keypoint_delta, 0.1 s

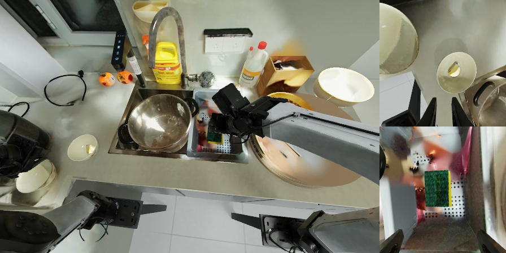R 113 491 263, -4 92 39, 97 13 -19, 93. L -491 418 145, -14 93 35, 41 -27 87, 21. Camera 578, -5 87 49, 100 5 0

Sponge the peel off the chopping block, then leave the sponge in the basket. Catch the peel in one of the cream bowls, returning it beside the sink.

R503490492498498507506499504 L502496500510498505506502497
